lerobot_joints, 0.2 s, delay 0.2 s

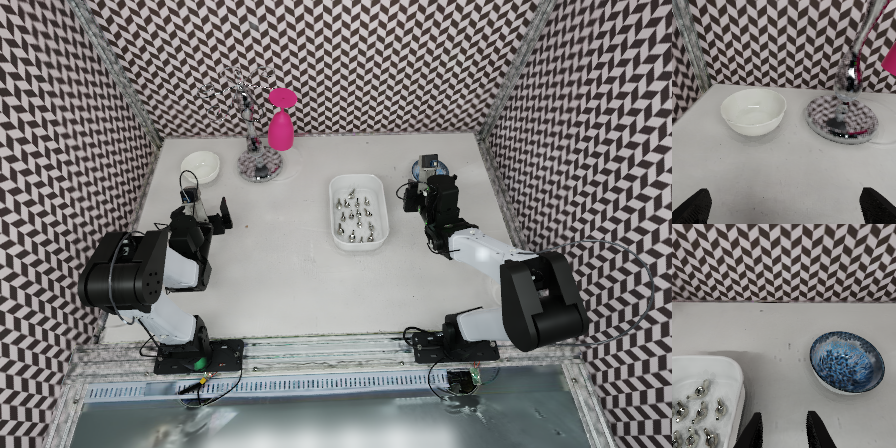R joints 13 75 31 21 8 4, 387 -243 170, 92 6 -38, 6 -100 -1, 29. L joints 0 91 13 68 -3 -2, 372 317 123, 98 6 -19, 7 -100 3, 91. Camera -184 -2 891, 53 -3 -85, -4 -100 1
{"right_j1.pos": 12.7, "right_j2.pos": 74.5, "right_j3.pos": 31.4, "right_j4.pos": 21.2, "right_j5.pos": 8.4, "right_j6.pos": 4.3, "right_grip.pos": 32, "left_j1.pos": 0.0, "left_j2.pos": 90.9, "left_j3.pos": 13.2, "left_j4.pos": 67.8, "left_j5.pos": -3.4, "left_j6.pos": -1.8, "left_grip.pos": 100}

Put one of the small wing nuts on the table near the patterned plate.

{"right_j1.pos": 19.3, "right_j2.pos": 81.7, "right_j3.pos": 53.2, "right_j4.pos": -19.1, "right_j5.pos": 11.6, "right_j6.pos": 12.1, "right_grip.pos": 30, "left_j1.pos": 0.0, "left_j2.pos": 90.9, "left_j3.pos": 13.2, "left_j4.pos": 67.8, "left_j5.pos": -3.4, "left_j6.pos": -1.8, "left_grip.pos": 100}
